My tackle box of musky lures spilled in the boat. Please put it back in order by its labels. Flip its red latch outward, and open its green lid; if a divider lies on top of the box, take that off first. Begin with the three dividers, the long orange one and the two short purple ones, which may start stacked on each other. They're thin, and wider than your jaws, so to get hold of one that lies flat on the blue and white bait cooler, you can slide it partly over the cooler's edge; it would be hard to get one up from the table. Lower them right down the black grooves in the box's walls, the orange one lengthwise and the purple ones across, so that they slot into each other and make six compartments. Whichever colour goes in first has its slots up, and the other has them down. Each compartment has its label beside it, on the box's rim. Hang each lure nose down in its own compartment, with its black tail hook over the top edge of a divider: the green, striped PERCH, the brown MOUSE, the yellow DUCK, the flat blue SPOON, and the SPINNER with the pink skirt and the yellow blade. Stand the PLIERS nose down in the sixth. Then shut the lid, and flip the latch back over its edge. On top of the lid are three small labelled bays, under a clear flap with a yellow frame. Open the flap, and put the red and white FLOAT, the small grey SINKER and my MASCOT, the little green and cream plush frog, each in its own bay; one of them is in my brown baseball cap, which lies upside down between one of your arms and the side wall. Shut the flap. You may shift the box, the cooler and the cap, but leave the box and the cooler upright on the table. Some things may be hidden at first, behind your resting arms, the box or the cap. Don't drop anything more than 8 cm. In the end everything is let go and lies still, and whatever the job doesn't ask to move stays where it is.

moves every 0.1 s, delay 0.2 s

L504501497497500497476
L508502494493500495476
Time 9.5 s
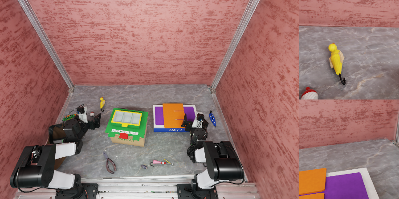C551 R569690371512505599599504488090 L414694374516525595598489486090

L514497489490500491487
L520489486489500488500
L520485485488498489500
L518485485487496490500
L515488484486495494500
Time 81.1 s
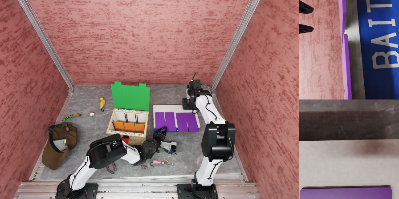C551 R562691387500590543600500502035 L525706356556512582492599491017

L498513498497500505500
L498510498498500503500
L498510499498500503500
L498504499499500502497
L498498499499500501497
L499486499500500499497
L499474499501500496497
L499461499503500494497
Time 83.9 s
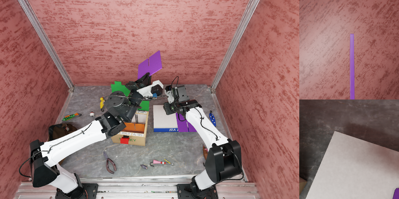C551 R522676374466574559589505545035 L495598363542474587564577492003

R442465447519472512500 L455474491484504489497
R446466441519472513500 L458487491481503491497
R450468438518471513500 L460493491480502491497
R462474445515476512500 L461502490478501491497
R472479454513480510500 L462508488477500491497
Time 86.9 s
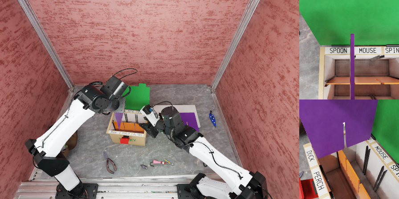C551 R492659342423543548553500585035 L462649356505583555599502489003

L500497500
hold
hold
hold
L499502499
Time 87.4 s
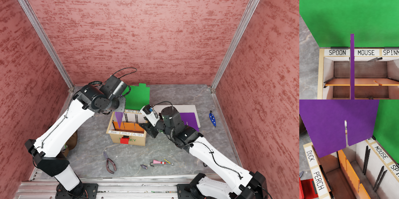C551 R492659342423543548553500585035 L463648357506582557599501489003

L499502499
L500504499500501500498
L500505499
L499509496501501499498
L498510494502501498498
L496507492503501497498
L498502493504501496498
L500498496504501496498
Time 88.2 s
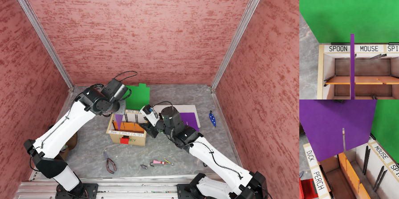C551 R492659342423543548553500585035 L461653355504583555599502489003

L502498498502501497498
L502498500
L502498499
L502499499
L502499499
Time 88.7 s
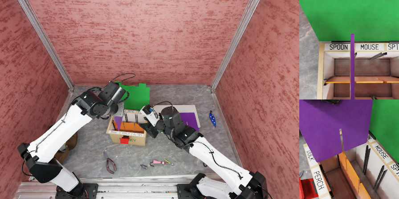C551 R492659341423543548553500585035 L461653354506582557599500489003

L501499499
hold
L500499498
L500499498
hold
hold
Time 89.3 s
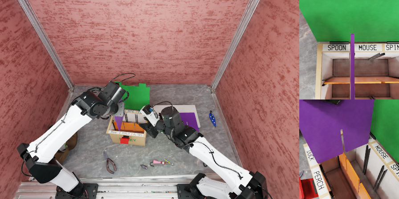C551 R492659341423543548553500585035 L461653354507582557599499489003

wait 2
L500499500501499500497
hold
L500498500
L499496501
L499496501
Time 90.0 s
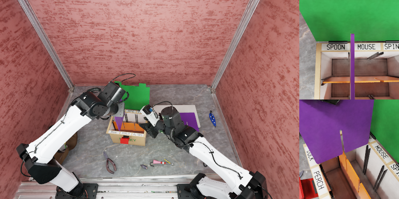C551 R492659342423543548553500585035 L462653354508582557599499488003

L499497501
L499496501
L498497501
L498496501
L498497501
L498497501
L499498501
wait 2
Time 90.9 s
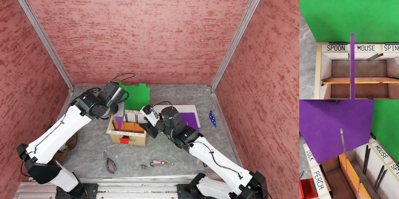C551 R492659342423543548553500585035 L462652354508581558599498489003

L500503500
L500503500
L500503500
L501506501
L502508502498500501498
L504514504497500502497
L505519506496500503497
L507523507495500504497
L507525508494500504497
L506523507495500504498
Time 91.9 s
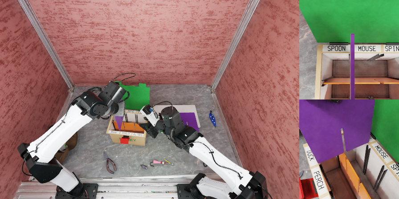C551 R492659342423543548553500585035 L462653355506582557599500489003

L505519505496500503497
L503513503497500502498
L502510502
L502509502
L502509502
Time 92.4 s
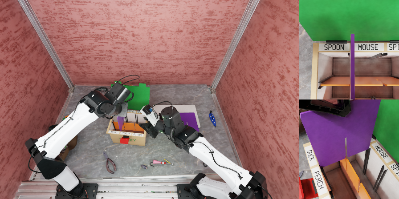C551 R492659342423543548553500585035 L464658356503584554599503489003

L502509502
L502509502
L502508502
L501506502
L501502501
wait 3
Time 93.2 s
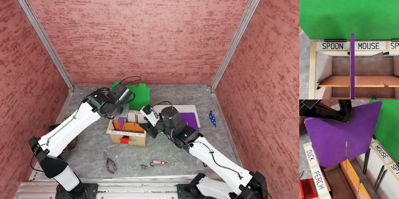C551 R492659342423543548553500585035 L464660356502585552599504489003

L501502501501500498498
L501505502502500497498
L500512500503500496498
L499515499504500494498
L500523499504500494498
L501527500503500495498
L502531500503500495498
